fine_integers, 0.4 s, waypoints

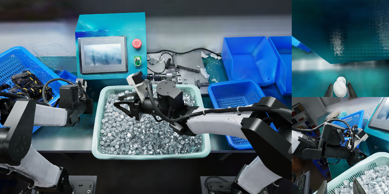R 261 103 236, 26 95 -16, 85 -30 -43, 33. L 371 286 58, 70 -3 -72, -4 -100 0, 18. Camera -73 -1 779, 54 2 -84, 1 -100 -2
26093,10331,23611,-16736,-7675,-10068,3287,37064,28586,5756,28955,-526,11801,1788

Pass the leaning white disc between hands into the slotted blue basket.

26088,10325,23592,-16727,-7667,-10047,3360,34420,25900,13095,26902,1314,8252,1610
